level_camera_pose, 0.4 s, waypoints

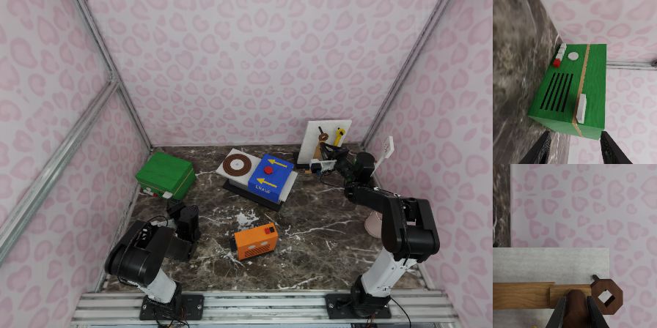R 312 660 629, -45 4 89, 0 -100 4, 20. L -290 796 444, -60 23 77, -12 -97 19, 49. Camera 887, 0 77 64, 100 0 0
R578665407455504589500400504020 L427699361440523577488403519049

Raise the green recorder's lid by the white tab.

R578664407454502589500400502008 L428697362440521578487402517050
